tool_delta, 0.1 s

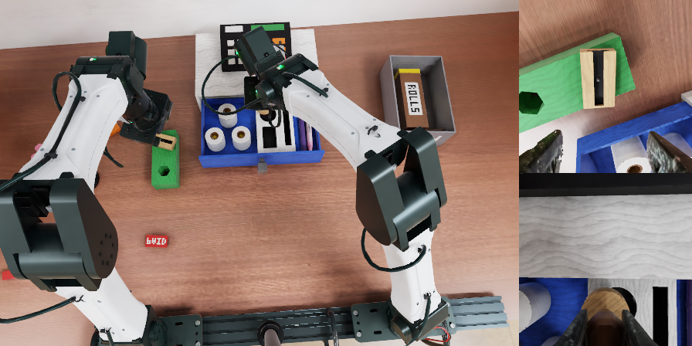R 13 678 417, -8 89 45, 100 6 6, 20. L -218 665 327, 2 99 14, 27 -14 95, 50. Camera 786, 0 95 32, 100 0 0

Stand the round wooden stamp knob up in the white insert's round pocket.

R489507511495499500480 L510500505503502497501
